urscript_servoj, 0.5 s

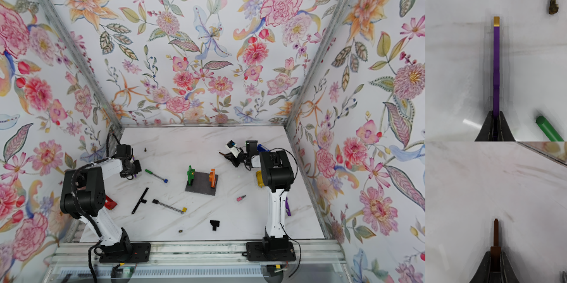R joints 4 129 69 15 -42 -33, 493 -154 16, 48 71 -52, 83 -56 -1, 11. L joints 8 104 58 -19 -5 -13, 393 371 29, 40 14 -90, 36 -93 1, 6. Camera -120 -61 901, 64 0 -77, -1 -100 0
servoj([0.0726, 2.2478, 1.2080, 0.2561, -0.7366, -0.5793]) # right
rq_move(224) # right
servoj([0.1312, 1.8211, 1.0082, -0.3238, -0.0853, -0.2271]) # left
rq_move(239) # left

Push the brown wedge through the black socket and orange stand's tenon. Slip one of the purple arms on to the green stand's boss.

servoj([0.0390, 2.0066, 1.0209, 0.0074, -0.8544, -0.8424]) # right
rq_move(255) # right
servoj([0.1441, 1.5630, 1.0319, -0.5676, 0.1484, -0.1866]) # left
rq_move(255) # left
